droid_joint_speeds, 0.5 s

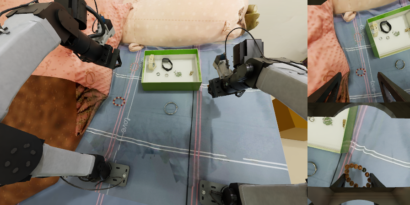R joints 6 98 66 -37 -5 -13, 378 -177 84, 35 13 -93, 34 -94 -1, 57. L joints 6 93 86 -59 7 16, 383 252 201, 42 -8 -91, -20 -98 0, 83. Camera 64 -5 565, 41 15 -90, 17 -98 -8

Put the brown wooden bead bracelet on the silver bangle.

[0.28, -0.17, -0.16, -0.01, 0.04, 0.13, 0.44, 0.00, 0.31, 0.08, 0.17, 0.07, 0.14, 0.13]
